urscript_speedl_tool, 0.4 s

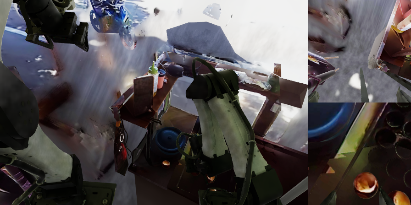R 189 737 412, -1 86 51, 100 -2 6, 50. L -224 244 473, 5 88 47, 99 -1 -10, 92. Camera 548, 2 69 73, 100 -3 0

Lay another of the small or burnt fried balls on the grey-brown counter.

speedl(in_tool([-0.034, 0.264, -0.029, -0.35, -0.18, 0.72]), a=5) # right
rq_move(116) # right
speedl(in_tool([0.000, 0.000, 0.000, 0.00, 0.00, 0.00]), a=5) # left
rq_move(0) # left
